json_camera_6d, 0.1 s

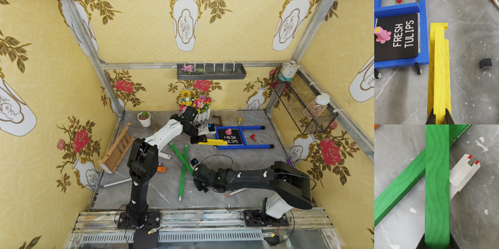R 55 296 849, -37 23 90, 80 -41 44, 20. L 102 87 870, 68 46 57, -5 80 -60, 10. Camera 889, -1 -65 -76
{"right": {"position": [0.055, 0.296, 0.849], "rotation": [-0.468, -0.883, 0.034, 0.801, -0.407, 0.438], "gripper": 0.020}, "left": {"position": [0.102, 0.087, 0.870], "rotation": [0.733, -0.379, -0.565, -0.045, 0.801, -0.597], "gripper": 0.010}}

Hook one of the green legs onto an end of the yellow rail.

{"right": {"position": [0.052, 0.289, 0.843], "rotation": [-0.450, -0.893, 0.019, 0.804, -0.396, 0.445], "gripper": 0.000}, "left": {"position": [0.102, 0.087, 0.870], "rotation": [0.732, -0.380, -0.565, -0.045, 0.801, -0.597], "gripper": 0.000}}
